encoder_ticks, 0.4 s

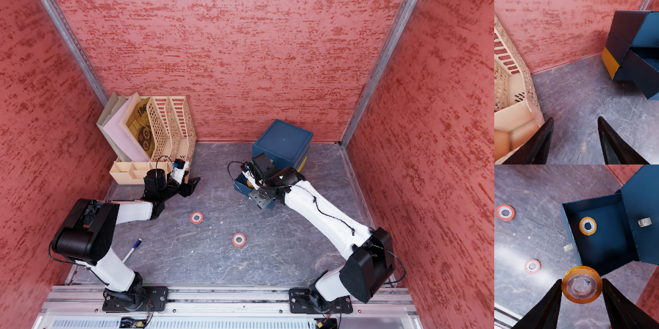R joints 37 84 77 -56 10 -9, 301 -117 208, 47 11 -88, 63 -73 24, 52. L joints -10 97 39 35 21 8, 429 169 128, 79 -50 -36, -53 -85 1, 59. Camera -124 -67 881, 64 1 -77, 1 -100 0
2463,3008,2928,1408,2165,1941,52,1936,3155,2492,2451,2288,2143,59

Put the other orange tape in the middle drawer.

2307,3118,3052,1481,2142,1762,41,1936,3155,2492,2451,2288,2143,60
